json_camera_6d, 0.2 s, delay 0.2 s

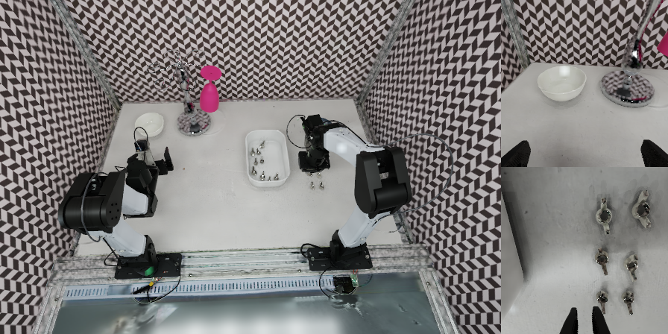R 215 13 962, -2 44 90, 100 -1 3, 14. L -348 -55 936, -10 -73 68, 99 -10 4, 91. Camera 891, 1 -53 -85
{"right": {"position": [0.215, 0.013, 0.962], "rotation": [-0.019, -0.900, 0.435, 1.000, -0.008, 0.027], "gripper": 0.014}, "left": {"position": [-0.348, -0.055, 0.936], "rotation": [-0.041, -0.680, -0.732, 0.994, -0.105, 0.041], "gripper": 0.091}}

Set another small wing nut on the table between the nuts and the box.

{"right": {"position": [0.154, -0.020, 0.938], "rotation": [-0.040, -0.871, 0.490, 0.999, -0.028, 0.030], "gripper": 0.020}, "left": {"position": [-0.348, -0.055, 0.936], "rotation": [-0.040, -0.679, -0.733, 0.994, -0.105, 0.042], "gripper": 0.091}}
